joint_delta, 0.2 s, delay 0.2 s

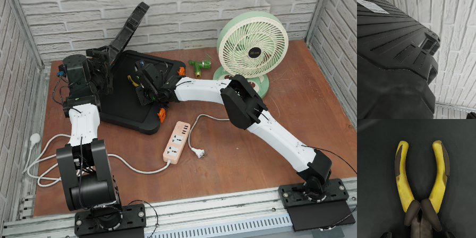R joints 50 154 130 -19 22 17, 486 167 38, 72 27 -64, 37 -93 2, 42. L joints 7 64 43 6 27 -84, 378 270 282, 91 -35 -22, 21 -7 97, 89. Camera -449 174 993, 63 -9 -77, -14 -99 0

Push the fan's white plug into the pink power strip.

R514345469250466512501 L498500500499502500500
